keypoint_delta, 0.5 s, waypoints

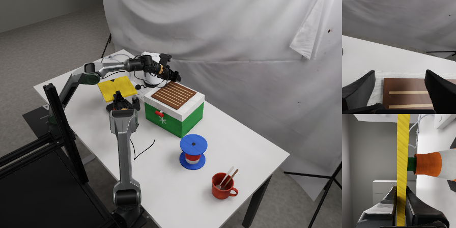R -283 882 1093, -44 0 90, 0 100 0, 10. L 10 832 1194, 55 69 47, 77 -20 -61, 75. Camera 1037, 0 68 74, 100 0 0

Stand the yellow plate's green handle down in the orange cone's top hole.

R501503500502510500502490500 L503498501505496499498500503
